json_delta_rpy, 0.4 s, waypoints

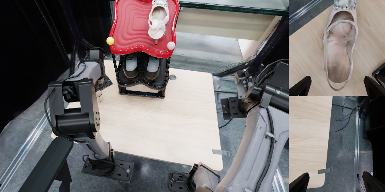R 227 -278 251, 52 -22 -83, 9 -95 31, 92. L 322 332 104, 25 36 -90, 80 -59 -1, 91. Camera -121 0 700, 60 11 -79, 18 -98 0

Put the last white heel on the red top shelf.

{"right": {"position": {"x": 0.0, "y": 0.2, "z": 0.0}, "rotation": {"roll": 0.1, "pitch": 0.0, "yaw": 0.0}}, "left": {"position": {"x": 10.4, "y": 21.1, "z": -64.3}, "rotation": {"roll": -1.3, "pitch": 2.1, "yaw": -0.5}, "grip": 1.00}}
